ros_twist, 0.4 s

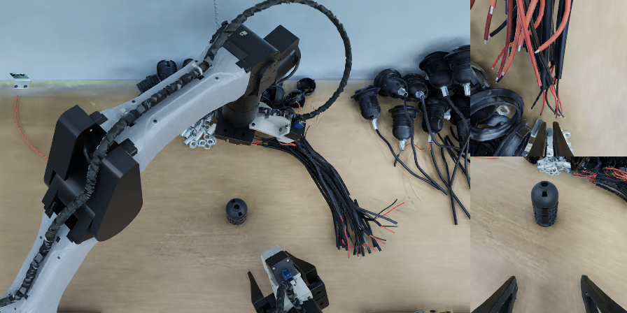R 103 -64 34, 73 39 -56, 47 -88 1, 67. L 348 -6 32, 0 7 -100, -98 21 2, 8. Camera 54 -5 687, 35 0 -93, 0 -100 0

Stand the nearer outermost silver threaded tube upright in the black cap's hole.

right_twist: {linear: {x: 0.000, y: 0.000, z: 0.000}, angular: {x: 0.00, y: 0.00, z: 0.00}}
right_gripper: {position: 0.067}
left_twist: {linear: {x: -0.049, y: 0.011, z: 0.070}, angular: {x: -0.71, y: 0.12, z: -0.03}}
left_gripper: {position: 0.003}
